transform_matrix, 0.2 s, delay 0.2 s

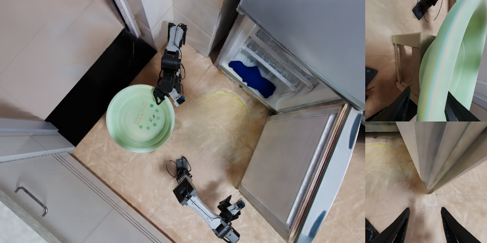R 266 -440 229, 57 39 -72, 61 -79 5, 59. L -73 133 311, -32 -57 -76, -60 -49 63, 59. Camera 15 -44 1529, 1 5 -100, 100 -9 1
right matrix: 0.553 0.610 0.567 0.266 0.468 -0.791 0.394 -0.440 0.689 0.048 -0.723 0.229; gripper: 0.059
left matrix: 0.728 -0.604 -0.323 -0.073 -0.660 -0.491 -0.569 0.133 0.185 0.628 -0.756 0.311; gripper: 0.059

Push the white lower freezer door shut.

right matrix: 0.454 0.593 0.665 0.309 0.263 -0.803 0.536 -0.482 0.851 -0.068 -0.520 0.222; gripper: 0.060
left matrix: 0.729 -0.603 -0.323 -0.072 -0.659 -0.492 -0.570 0.133 0.185 0.628 -0.756 0.311; gripper: 0.060
